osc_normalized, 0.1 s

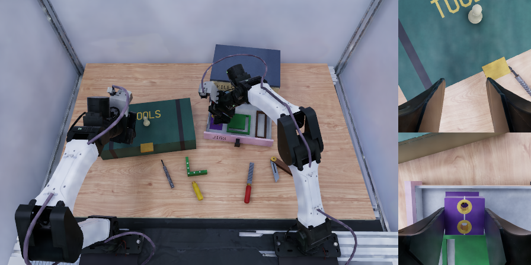R 451 -31 68, 11 66 -75, 99 -13 3, 46. L 320 272 161, 67 -19 -72, -26 -96 0, 51. Camera -176 13 974, 52 2 -85, 1 -100 -1

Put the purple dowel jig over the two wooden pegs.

[-0.002, 0.001, -0.012, -0.003, 0.011, 0.000, 0.21, 0.000, 0.000, 0.000, 0.000, 0.000, 0.000, -0.19]
